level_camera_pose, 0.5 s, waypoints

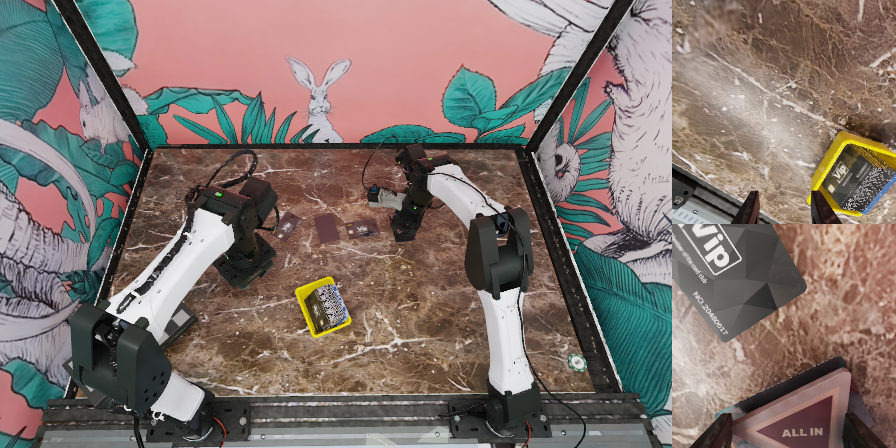R 182 871 557, -17 98 5, 34 1 94, 63. L -161 735 337, -1 100 -2, 72 1 69, 30. Camera 893, 1 84 54, 100 -1 0
R546718389483598505534501594063 L460684334499600498572501569030

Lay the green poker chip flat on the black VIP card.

R546719389485599505535501594075
